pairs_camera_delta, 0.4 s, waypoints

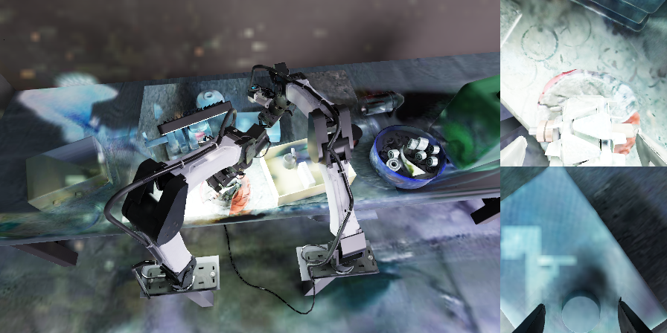R 61 -175 1046, -32 30 90, 56 -71 43, 59. L -91 22 864, -37 22 90, 64 -64 42, 91. Camera 854, -2 -54 -84

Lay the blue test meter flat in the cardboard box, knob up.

R: position x=+5 y=+25 z=+18 rotation rx=-3.4 ry=+2.2 rz=-1.2 grip=-59 | L: position x=+0 y=-1 z=-1 rotation rx=+0.3 ry=+0.1 rz=+0.0 grip=+1
